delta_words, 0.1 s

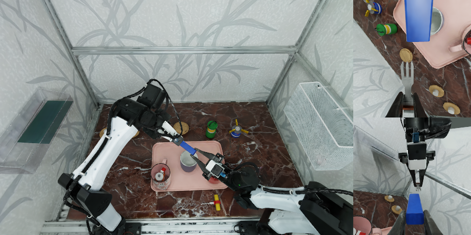R 70 611 333, -81 -31 50, 59 -46 67, 22. L -43 582 431, 34 86 38, -59 51 -63, 14. Camera 889, 0 77 64, 100 0 0

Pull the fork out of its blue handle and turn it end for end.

R right 2 up 6 tipaway 1 tipleft 1 close 22 L left 1 down 5 near 3 tipnear 1 close 14
